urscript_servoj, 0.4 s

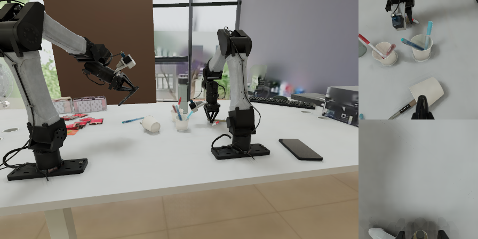R joints -1 109 72 -53 0 -87, 339 -318 20, 0 0 -100, 100 -8 0, 32. L joints -22 82 63 -35 49 61, 269 63 200, 7 -84 -54, -98 5 -21, 8. Camera -580 22 329, 94 -18 -31, -18 -98 0
servoj([-0.0188, 1.9066, 1.2553, -0.9170, 0.0078, -1.5201]) # right
rq_move(170) # right
servoj([-0.3892, 1.4369, 1.0968, -0.6132, 0.8522, 1.0606]) # left
rq_move(233) # left

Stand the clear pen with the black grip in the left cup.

rq_move(173) # right
servoj([-0.4231, 1.4567, 1.0221, -0.5187, 0.5580, 0.7540]) # left
rq_move(255) # left
